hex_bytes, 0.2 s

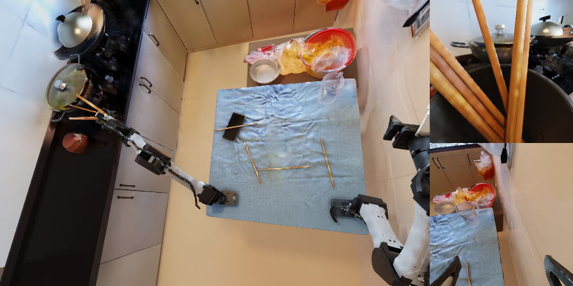R 374 671 216, 22 52 83, 97 0 -26, 93. L -891 844 457, -81 5 59, 59 1 81, 77. Camera 1060, -28 92 28, 96 29 0

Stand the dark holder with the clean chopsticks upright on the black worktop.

80080080080080080000082E38D8019778017D39E7
